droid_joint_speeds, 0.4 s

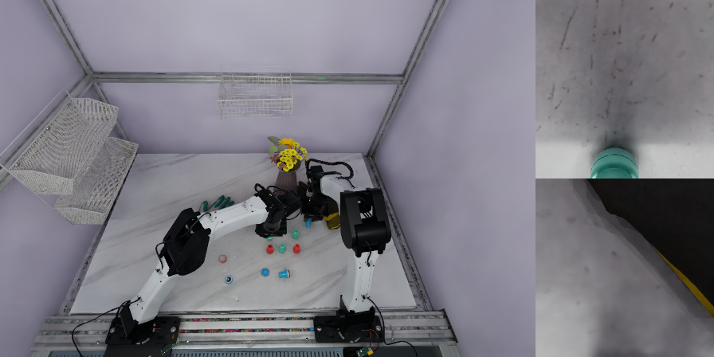R joints 9 116 80 -52 -6 12, 369 -226 18, 1 12 -99, -6 -99 -12, 24. L joints -55 135 115 -64 -10 -54, 299 -75 48, 21 0 -98, -1 -100 -1, 33. Camera -128 -52 866, 64 -1 -77, -1 -100 1

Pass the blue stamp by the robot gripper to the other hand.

[0.13, -0.24, 0.20, -0.56, -0.35, 0.54, 1.00, -0.08, -1.17, -1.64, 1.37, -0.40, 0.97, 0.60]
